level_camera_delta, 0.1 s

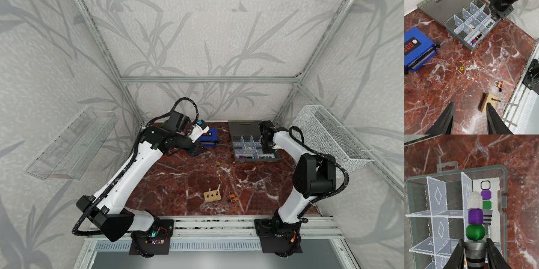R 409 696 442, 38 90 21, -5 24 -97, 24. L -5 498 328, 64 72 26, 57 -23 -79, 36. Camera 798, -1 77 63, 100 1 0

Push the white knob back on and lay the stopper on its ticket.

R512498495498502492476 L500500500500500500501
